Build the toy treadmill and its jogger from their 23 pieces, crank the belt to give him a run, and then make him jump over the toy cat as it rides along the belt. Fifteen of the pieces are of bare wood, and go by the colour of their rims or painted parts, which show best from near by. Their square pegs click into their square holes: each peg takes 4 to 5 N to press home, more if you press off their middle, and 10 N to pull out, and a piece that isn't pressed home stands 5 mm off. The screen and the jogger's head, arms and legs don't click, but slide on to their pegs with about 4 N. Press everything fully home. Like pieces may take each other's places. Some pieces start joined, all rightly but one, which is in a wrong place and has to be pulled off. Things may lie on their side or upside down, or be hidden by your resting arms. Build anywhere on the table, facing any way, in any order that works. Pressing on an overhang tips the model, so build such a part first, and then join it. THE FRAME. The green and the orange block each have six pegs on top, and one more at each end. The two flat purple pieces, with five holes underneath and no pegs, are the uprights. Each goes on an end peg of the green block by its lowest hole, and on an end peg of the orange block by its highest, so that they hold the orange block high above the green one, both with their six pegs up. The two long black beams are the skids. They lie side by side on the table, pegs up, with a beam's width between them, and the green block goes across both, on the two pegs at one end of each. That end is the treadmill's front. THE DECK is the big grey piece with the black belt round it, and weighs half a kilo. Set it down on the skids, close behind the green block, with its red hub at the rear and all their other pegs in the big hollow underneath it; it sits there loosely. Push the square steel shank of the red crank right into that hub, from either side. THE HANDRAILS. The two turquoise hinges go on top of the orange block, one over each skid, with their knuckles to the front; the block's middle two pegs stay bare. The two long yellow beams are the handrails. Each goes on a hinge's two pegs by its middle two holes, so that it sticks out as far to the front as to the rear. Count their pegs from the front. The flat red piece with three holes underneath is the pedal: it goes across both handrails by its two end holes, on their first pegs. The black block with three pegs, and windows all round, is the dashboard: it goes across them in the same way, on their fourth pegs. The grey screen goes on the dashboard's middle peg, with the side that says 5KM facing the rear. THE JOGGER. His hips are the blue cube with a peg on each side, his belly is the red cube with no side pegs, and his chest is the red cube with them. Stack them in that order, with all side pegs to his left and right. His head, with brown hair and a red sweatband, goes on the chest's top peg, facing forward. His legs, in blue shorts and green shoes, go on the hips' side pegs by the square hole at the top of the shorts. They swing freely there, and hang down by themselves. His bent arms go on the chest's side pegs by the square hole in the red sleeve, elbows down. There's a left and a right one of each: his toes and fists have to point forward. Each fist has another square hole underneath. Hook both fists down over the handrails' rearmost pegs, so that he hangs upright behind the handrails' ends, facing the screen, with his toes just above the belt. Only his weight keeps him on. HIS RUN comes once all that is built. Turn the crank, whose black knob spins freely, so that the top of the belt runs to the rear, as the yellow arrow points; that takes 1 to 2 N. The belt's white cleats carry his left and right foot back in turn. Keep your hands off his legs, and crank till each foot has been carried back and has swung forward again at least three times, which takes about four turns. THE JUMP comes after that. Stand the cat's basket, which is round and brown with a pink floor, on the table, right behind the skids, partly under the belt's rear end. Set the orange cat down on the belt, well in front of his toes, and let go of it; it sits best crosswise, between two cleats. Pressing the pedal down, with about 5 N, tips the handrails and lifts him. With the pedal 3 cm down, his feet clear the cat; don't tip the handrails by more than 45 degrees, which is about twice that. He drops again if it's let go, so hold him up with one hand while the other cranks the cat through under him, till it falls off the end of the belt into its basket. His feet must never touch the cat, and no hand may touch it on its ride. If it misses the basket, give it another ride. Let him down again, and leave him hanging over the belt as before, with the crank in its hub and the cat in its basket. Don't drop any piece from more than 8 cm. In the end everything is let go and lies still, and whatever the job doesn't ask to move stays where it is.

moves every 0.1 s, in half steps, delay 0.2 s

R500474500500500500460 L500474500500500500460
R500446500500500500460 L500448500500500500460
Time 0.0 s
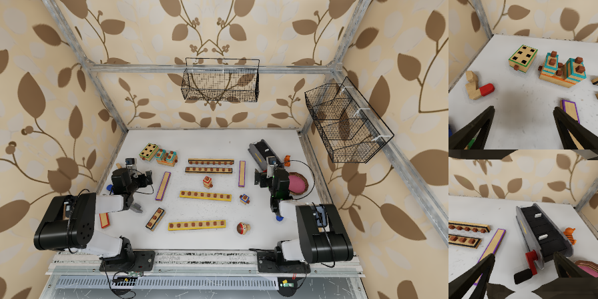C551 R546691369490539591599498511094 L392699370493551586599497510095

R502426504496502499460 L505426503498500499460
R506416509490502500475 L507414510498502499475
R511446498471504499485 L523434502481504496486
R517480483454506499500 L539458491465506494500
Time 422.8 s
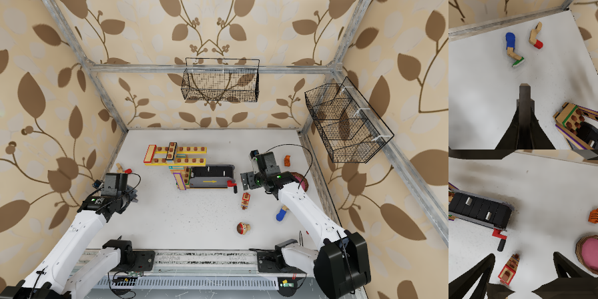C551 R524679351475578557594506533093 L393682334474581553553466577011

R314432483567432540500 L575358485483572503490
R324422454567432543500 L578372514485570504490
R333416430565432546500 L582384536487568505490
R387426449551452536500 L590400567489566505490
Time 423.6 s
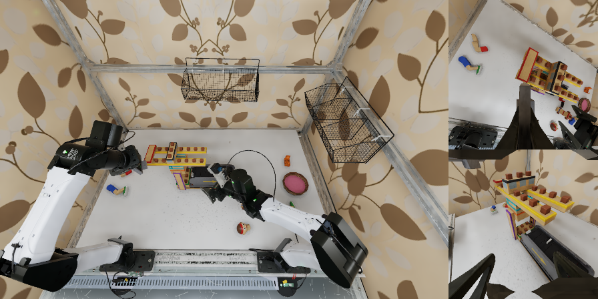C551 R479668343423534554558502581093 L420638350511584554591470528011

R492492497507496505500 L609474609507552500490
R493496495505496503500 L578512570506540499490
R493496495505496503500 L548536536506526499490
R493498495503496502500 L519530508506514499490
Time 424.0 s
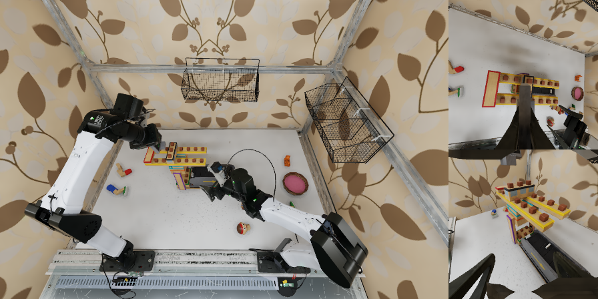C551 R479667343422531555558501581093 L436635369523583550595470506011

R495498494503496502500 L511498508512510496490
R495498494503496502500 L510470510515506496490
R495498494503496502500 L509470509513506495490
R493498495503496502500 L509472509512504496490
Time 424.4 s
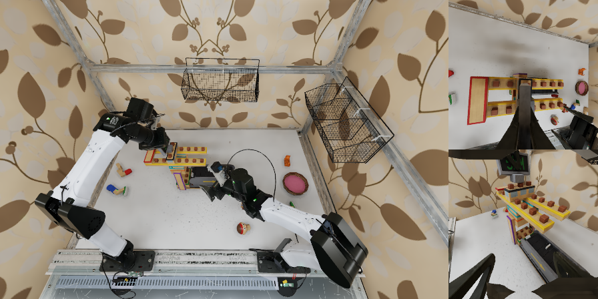C551 R479667343422531555558501581093 L437642369524585546596471503011

R493498495503496502500 L509472509512504496490
R495500494 L507472507512504496490
R495500494 L507472507512504496490
R495502494 L507472507512504496490
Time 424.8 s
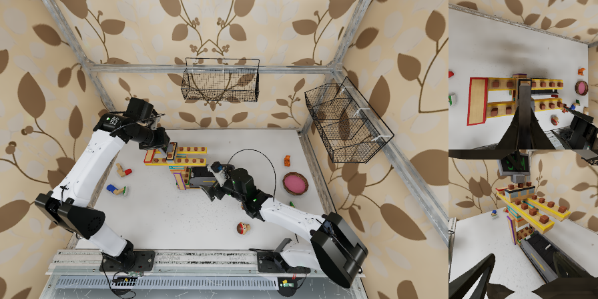C551 R479667343422530555558501581093 L437642369524585546596471502011

R495500497 L507472507511504495490
R493500495 L507472507511504495490
R493500495 L505474506511504495490
R493500495 L505474506510502497490
R495500497 L507474505510502497490
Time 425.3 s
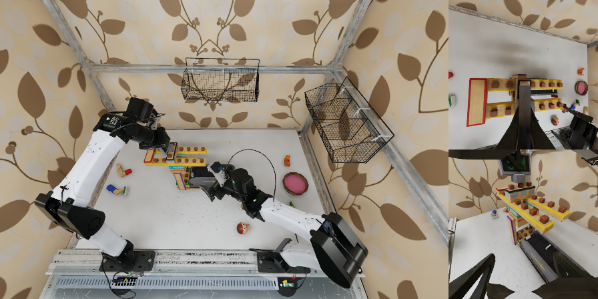C551 R479667343422530555558501582093 L437642369525585547596471501011

R495500497 L507474505510502497490
R496500495 L504476505510502497490
R496502495 L504476505510502497490
R496502495 L504476505510502497490
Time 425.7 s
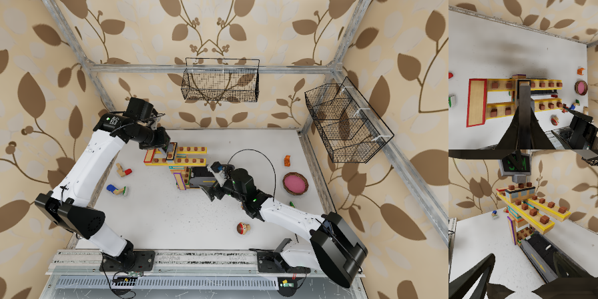C551 R478667343422530555558501582093 L437642369525585547596471501011

R496500495 L504476505510502497490
R496500495 L504476505510502497490
R496500495 L505476503510502497490
R496500495 L503480502507502497490
R496500495 L503486502
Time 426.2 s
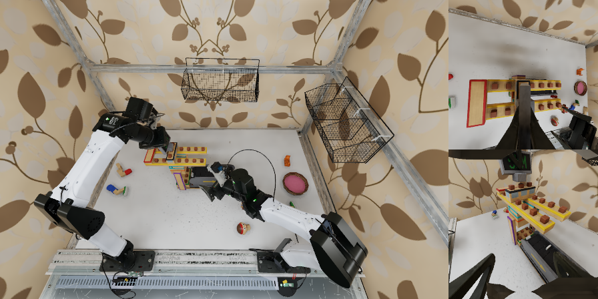C551 R478667343422530555558501582093 L437641370526583549596470500011

R495500497 L503492502
R497500498 L503496502
L503496502
L503496502
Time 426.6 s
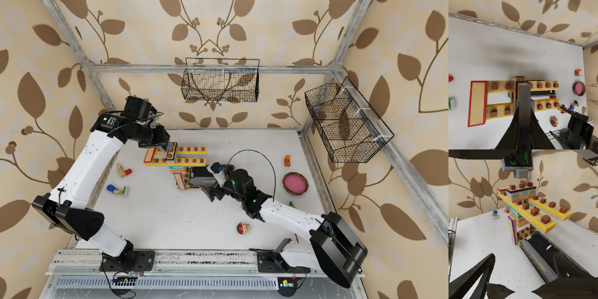C551 R478667343421529554557501582093 L438639370526583550595470499011

L503496502
L503496502
L504502501
L504508501
L504516501
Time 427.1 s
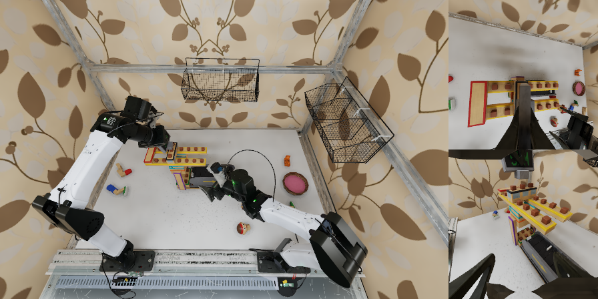C551 R478667343421529554557501582093 L438639370526582550595470499011

L506524499498498499490
L504522498
L503516500
L500510500
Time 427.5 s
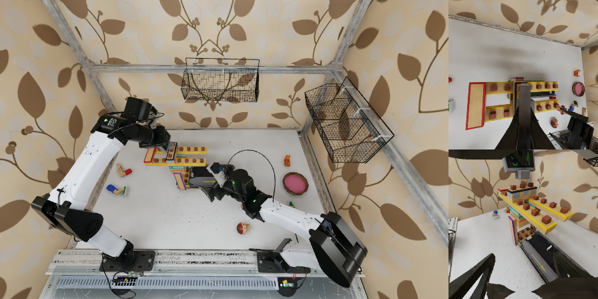C551 R478667343421529554557501582093 L438641370527582551595470498011

L500510497
L500512497
L500512497
L500512497
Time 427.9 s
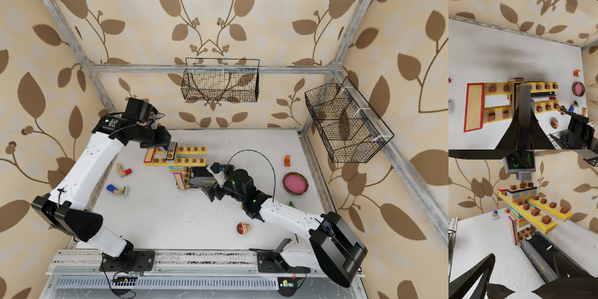C551 R478667343421529554557501582093 L438640370527581552595469498011

L498512496
L498512496
L498512496
L498514496
L498512496
L500512497
L500508497
L500508497
L500508497
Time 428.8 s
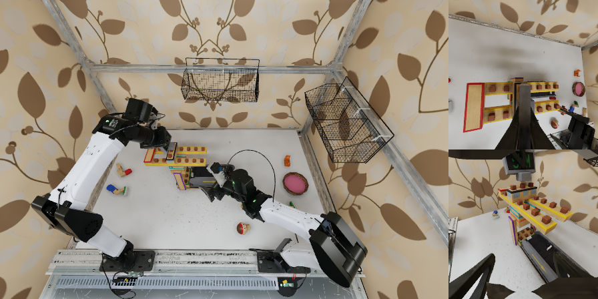C551 R478667343421529554557501582093 L438641370527581551595469499011

L500508497
L500508497
L500508497
L500506497
L500504497
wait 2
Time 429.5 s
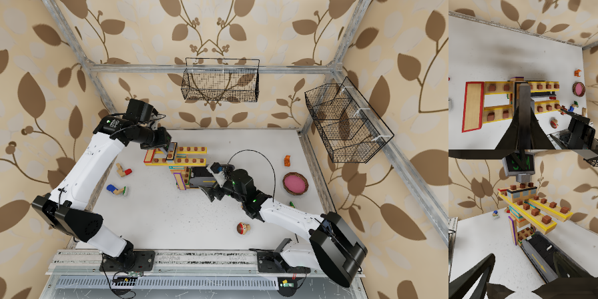C551 R478667343421529554557501582093 L438642370527582550595469500011

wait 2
L499502502
L499506502
L499506502
hold
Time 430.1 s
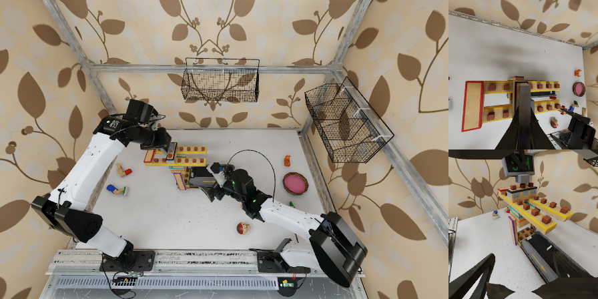C551 R478667343421529554557501582093 L438642370527582550595469500011

hold
hold
hold
hold
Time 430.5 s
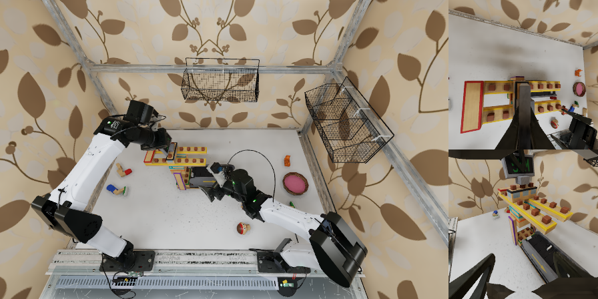C551 R478667343421529554557501582093 L438643370527582550595469500011

hold
L500502500
L500506500
L500506500
L500504500
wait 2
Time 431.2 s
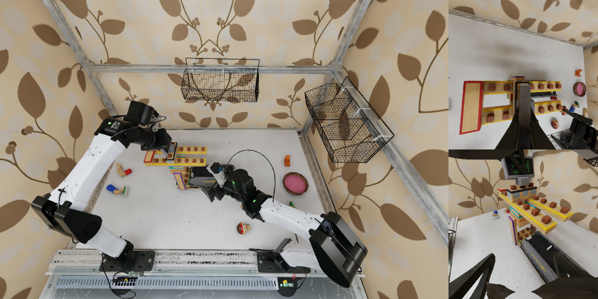C551 R478667343421529554557501582093 L438643370527582550595469500011

hold
L500504500
L500506500
L500506500
L500502500
hold
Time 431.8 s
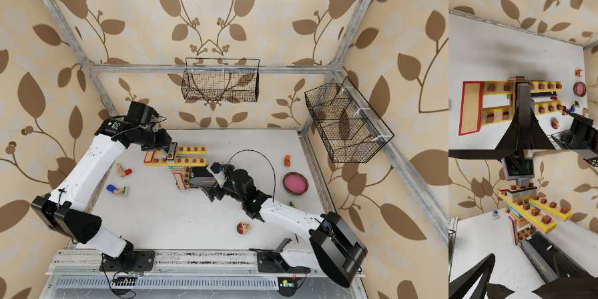C551 R478667343421529554557501582093 L438644370527582550595469500011

hold
L496518492493500503490
L492534484485500507490
L489552477479500509490
L485568470472500512490
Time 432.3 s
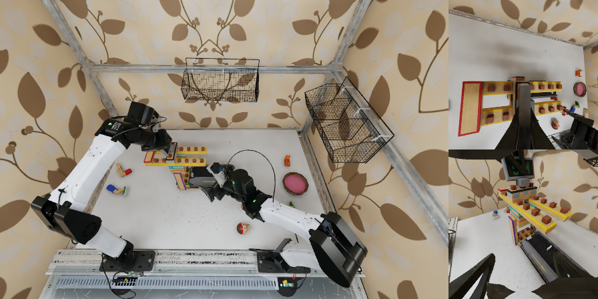C551 R478667343421529554557501582093 L438644370527582551595469500011

L482584463464500516490
L478600455457500519490
L479598458457500519490
L479592458458500517490
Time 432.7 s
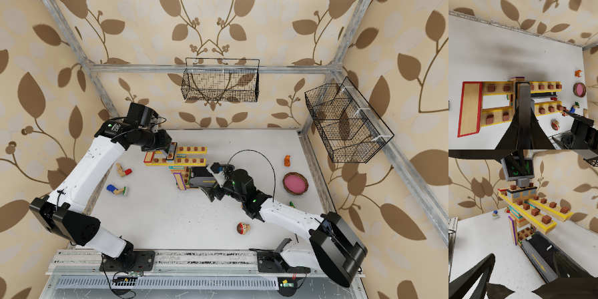C551 R478667343421529554557501582093 L438645370527582551595469500011

L481586457458500517490
L481586457458500517490
L488564469469500512490
L492540480480500508490
L497518490489500502490
L502496501498500499490
L502498501498502499518
L503498500497502500518
L503498500497500500514
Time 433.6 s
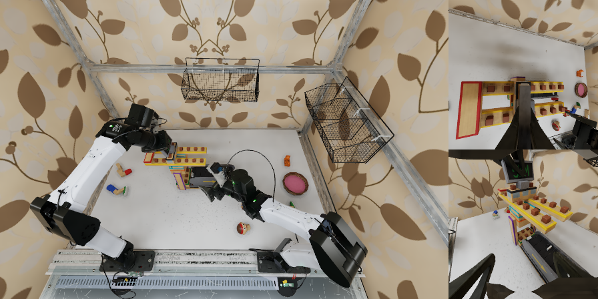C551 R478667343421529554557501582093 L438646370527582551595469500014

hold
hold
hold
hold
hold
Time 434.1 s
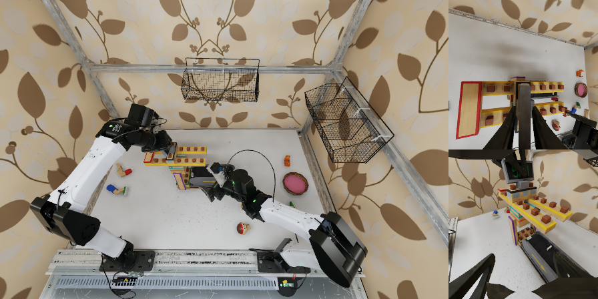C551 R478667343421529554557501582093 L438645370527582551595469500028

L500508500
L500512500
L500512500
L500508503
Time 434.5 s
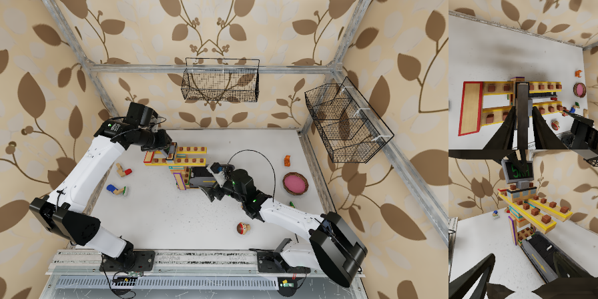C551 R478667343421529554557501582093 L438644370527582551595469500028

L500508503
L500508503
L500506503
L500506503
L500506503
L500506503
L500508503
L500506503
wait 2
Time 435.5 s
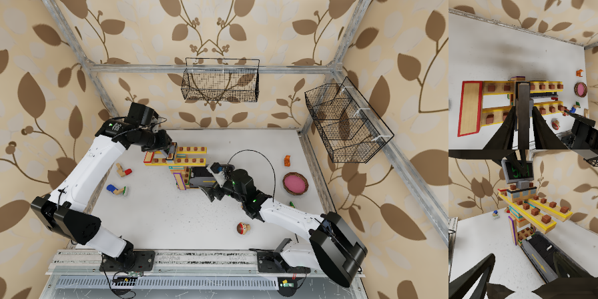C551 R478667343421529554557501582093 L438645370526582550595469500028

hold
R499524487493498485483 L494480488
R499548474485496472483 L486458475
R506578453476494451491 L475424455
R516592440472492436500 L468406438
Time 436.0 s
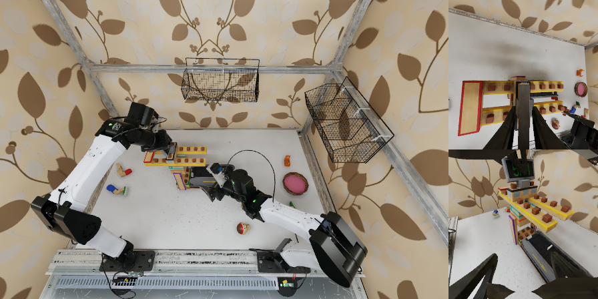C551 R477670341421534551555501584077 L438643369526582550595469500028

R537596428473490424500 L454434440498500503500
R555600419473488417500 L444472448494500508500
R575596416475486411500 L409524452488500516500
R585588415476484409500 L382546455491498523500
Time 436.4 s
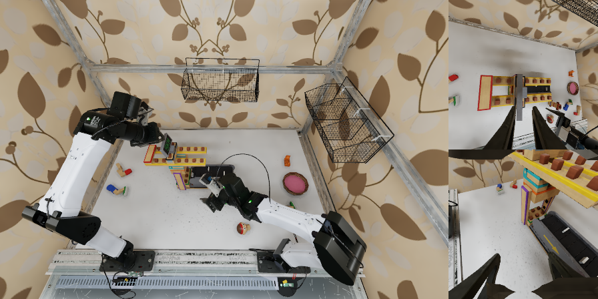C551 R478680331430559541549497587077 L434630364527580553595468500028

R590574422477480408500 L362568449490498527500
R597566426480476407500 L366574444494502530500
R598550432482474408500 L381586443496506527500
R600538436483470410500 L392594445499508526500
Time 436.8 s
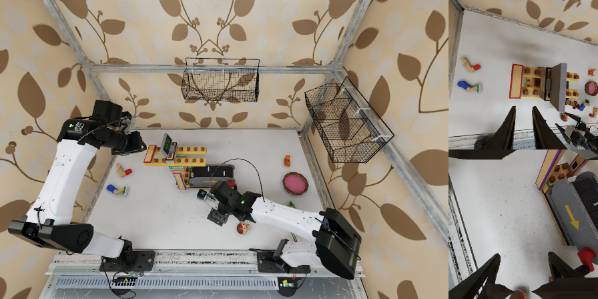C551 R487693317460588525534489593077 L412641356513588546598480509028

R594526444486468409500 L407604444500510524500
R591516452486464409500 L418608446501510523500
R586506458486462409500 L429614445502510521500
R586496465488460410500 L434616441503508520500
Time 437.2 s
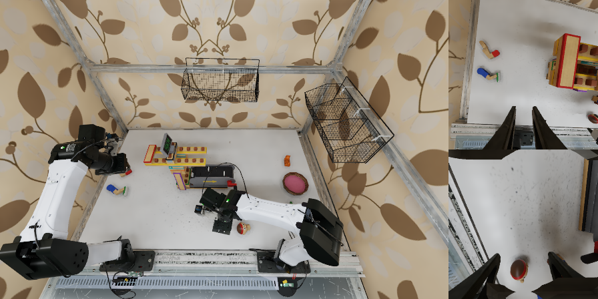C551 R495699309495599514512487598077 L395660344504592539599491511028

R585486470488458410500 L457572467507508517500
R585478474488458410500 L476526493511510513500
R588494487489466429500 L488494516513508509500
R591514496492476445500 L494494513511506505500
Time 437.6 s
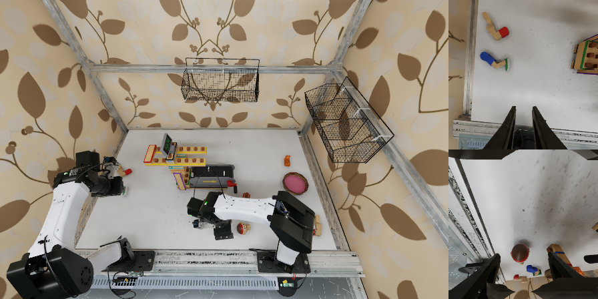C551 R501701304530595511488492599077 L388675335499593536599497510028

R579508500495486462500 L497496505507504505500
R559498500496492470500 L498498503505504503500
R535490503498494482500 L497498500505502503500
R533488502498496482500 L497498500505502503500
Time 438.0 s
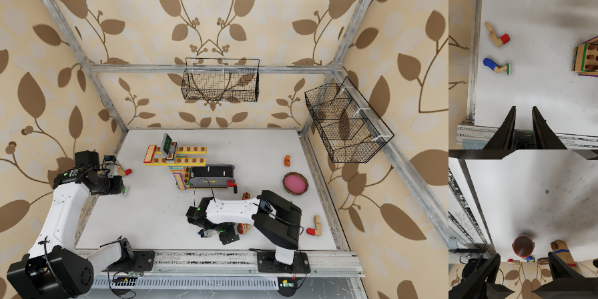C551 R508704303543589512478498597077 L388674336498592539600498509028

R532488500497496483500
R533488499497498483500
R533488499497498483500
R533488499497498483500
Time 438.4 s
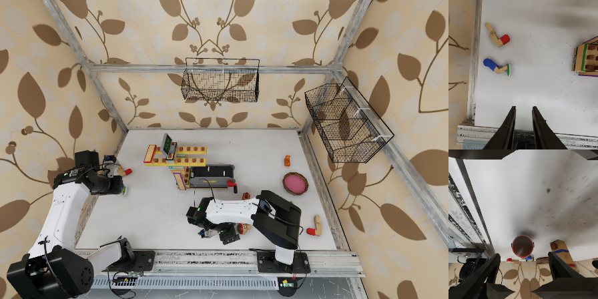C551 R508704304543589513477497597077 L387674337498592539600498508028

R533488499497498483500
R533486499497498483500
R533488499497498483500 L498504499
R533488499497498483500
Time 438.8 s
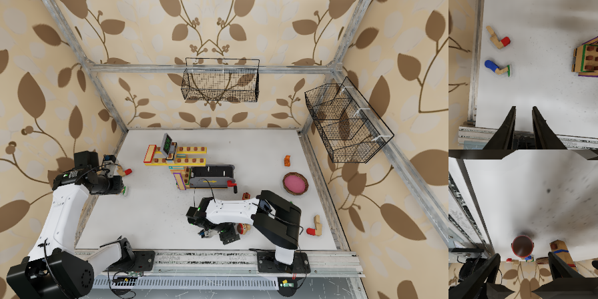C551 R508704304543589513476498597077 L387674337497591541600500507028

R533486499497498483500
R533486499497500483500
R533486499497500483500
R533488499498500482500
R533488499498500482500
R533486499497500483500
R533486499499500484500
R533486499499500484500
R533486499499500484500
R533486499499500484500
R533486499499500484500
R531486498499500484500
R528488498498500486500
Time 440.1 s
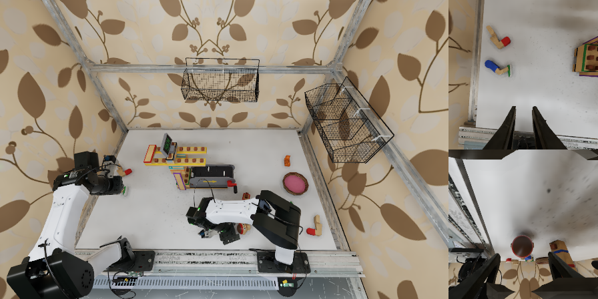C551 R509704304544589513476498597077 L387674337497591541600500507028

R521490498498500489500
R517492497499500492500
R515494496497500493500
R514494498497500493500
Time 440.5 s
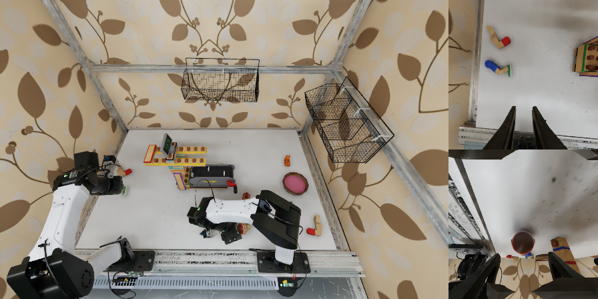C551 R510703304547587513476498597077 L387674337497591541600500507028

R512494496497500493500
R512494496497500493500
R512494496497500493500
R520512500
R525526503
R527536504500500497500
R511528505
R503526507
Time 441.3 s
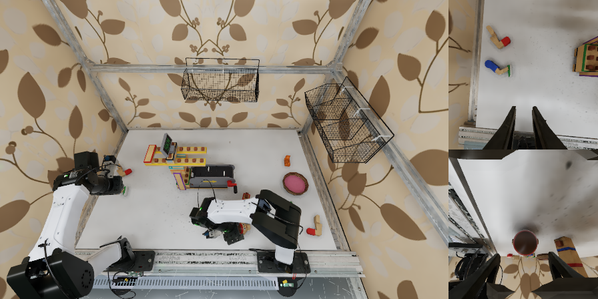C551 R515705304551585512477500597077 L387674337497591541600500507028

R499522509
R504522508
R505522506
R504520505
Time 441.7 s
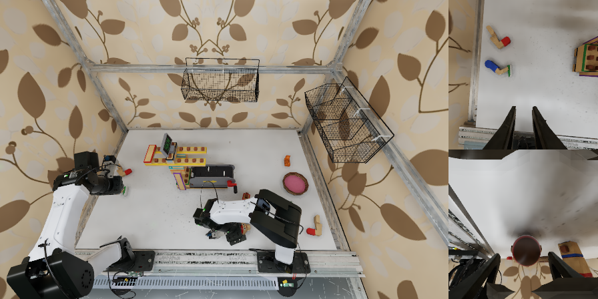C551 R516709304550586512477500597077 L387674337497591541600500507028

R504520505
R504520505
R504516505
R499512504
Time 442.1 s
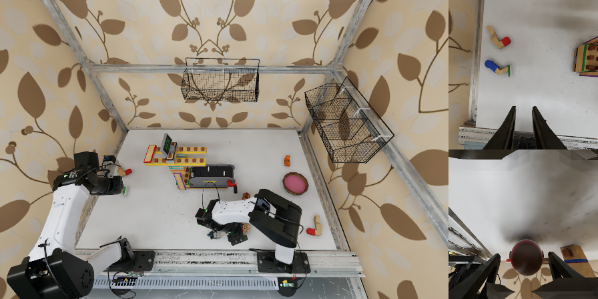C551 R517711305549586512477499597077 L387674337497591541600500507028

R498508503
R498506503
R499504502
R499504502
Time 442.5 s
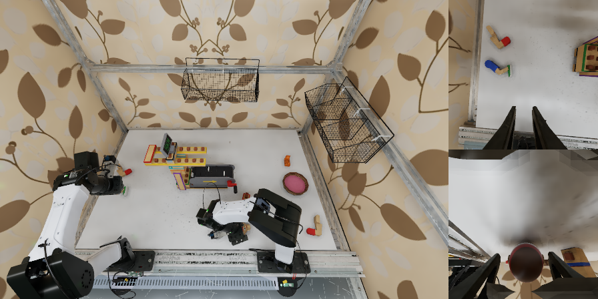C551 R517712305549586513477499597077 L387674337497591541600500507028

R500504503
R500504503
R500504500
R500504500
hold
R500504500
R500504500
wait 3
R500500500498500499460
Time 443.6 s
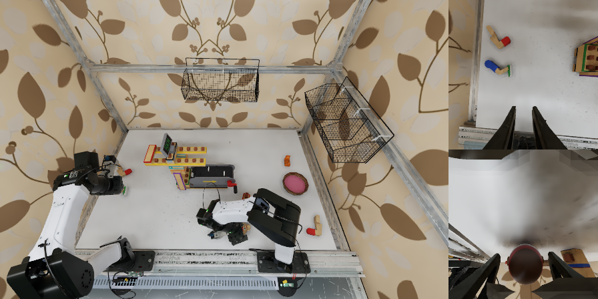C551 R517713305549586513476499597077 L387674337497591541600500507028

R500500500498500499460
R500500500500500500468
R499498502500500500476
R499498502500500500476
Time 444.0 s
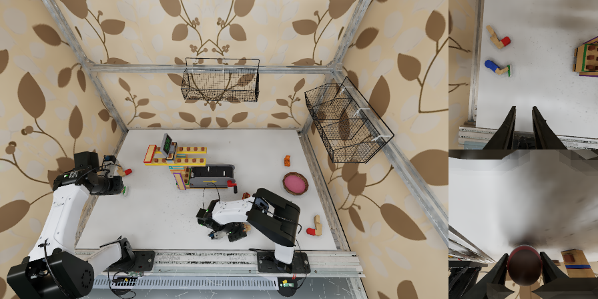C551 R518713305549586513476500597050 L387674337497591541600500507028

R499498502500500500476
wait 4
R499472502 L527494514510514497500
R499444502 L554486528519526494500
R499410502498504503490 L594472545535546488500
R503384502494508508490 L624454554548560485500
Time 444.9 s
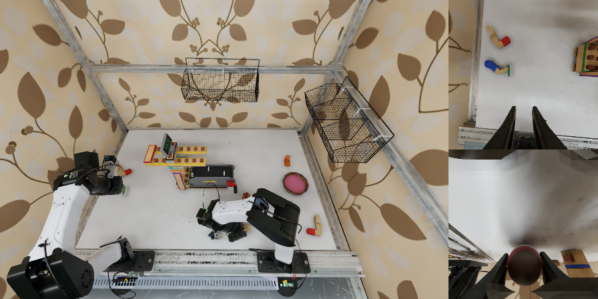C551 R517711305550586512476500597050 L389675337499591541600499504028

R513384506479522522490 L640440551556568481500
R524398505464536536490 L650430545558570477500
R527412507457540550490 L653430533556572476500
R518418503457538560490 L659428522556574476500
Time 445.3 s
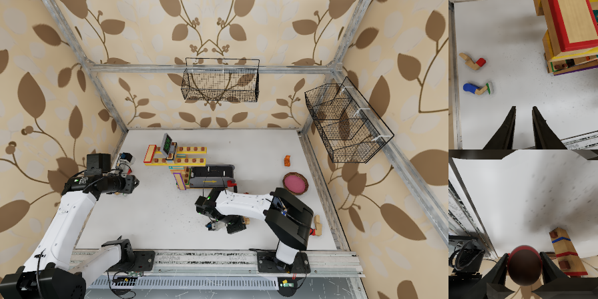C551 R517696310541591504487501599050 L409670343522580555596493472028

R505424503467532574490 L668440519555574475500
R494428508476530581490 L675450519555574475500
R493438517492526587490 L677474523549564476500
R488442531504522591490 L677490528546556476500
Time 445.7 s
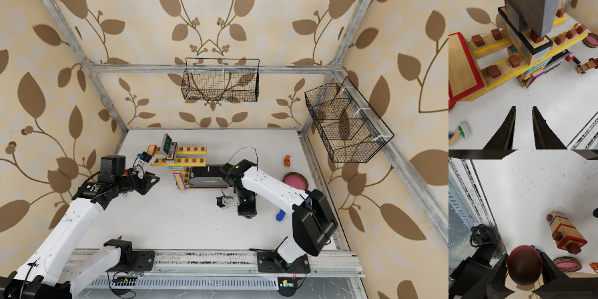C551 R524685315510598483511516598050 L434666343552565556577493437028

R489454543520518593490 L669512525541544477500
R491464555534516590490 L661520522536534477500
R496470564547514585490 L648530512533520477500
R501464574562512578490 L639538505532512476500
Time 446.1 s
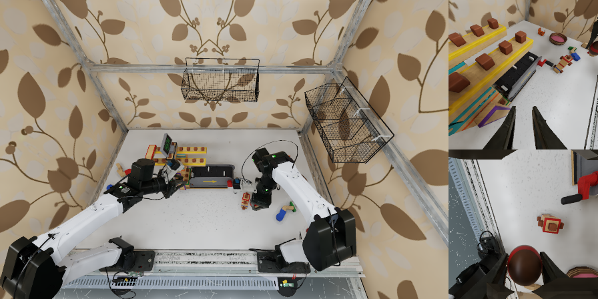C551 R529680321469595489524519595050 L460676343570556544555496416028

R479482564556504559490 L624546488527504475500
R456500552546496542490 L614550478526500474500
R449498537532490528490 L599544460524498470500
R460488528524494522490 L590536446523496467500
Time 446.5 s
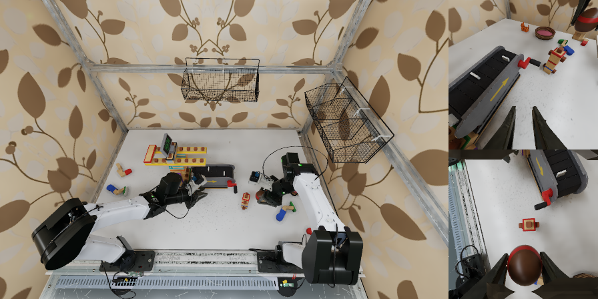C551 R531682328446583511530507595050 L479695336575554538546499411028

R473476525520496517490 L570524432520496465500
R475478514514498515490 L559514424518496461500
R477480508510498514490 L542482459517492463500
R478480507510498514490 L531456495514490466500
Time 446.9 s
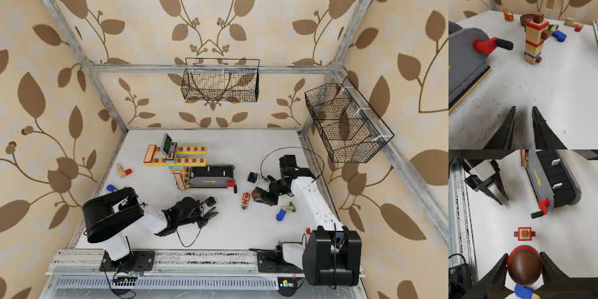C551 R529683331443581515528502596050 L489712320578551536541500409028

R478480504508498513490 L525434520513490468500
R478482504508498513490 L516448519509492477500
R478482504508498513490 L512464511507496483500
R478482504508498513490 L509470509505496486500
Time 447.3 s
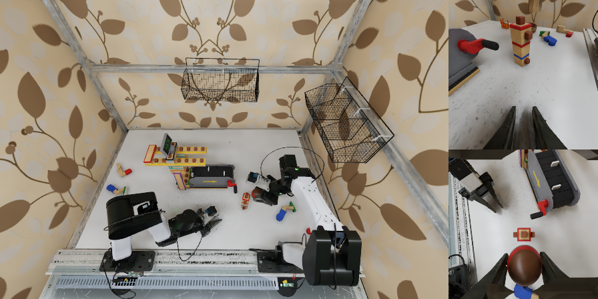C551 R529683331442580515528502596050 L492710318582542540543500410028

R478482504508498513490 L510474507505498489500
R479480502508498513490 L508478506504498491500
R479480502506498512490 L507480505504498491500
R479480502506498512490 L507480505504498491500
